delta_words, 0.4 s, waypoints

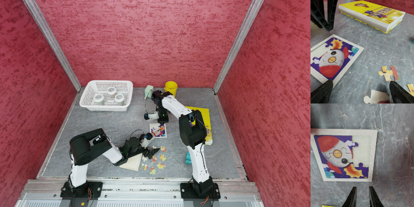R 52 810 501, 0 100 1, -9 -1 100, 19. L 0 847 367, 78 41 48, 54 -5 -84, 93. Camera 866, 1 78 63, 100 -1 0

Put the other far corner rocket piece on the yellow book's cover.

R left 17 down 27 near 1 tipnear 1 close 1 L left 2 down 10 near 4 tipnear 2 cw 1 tipleft 1 open 1
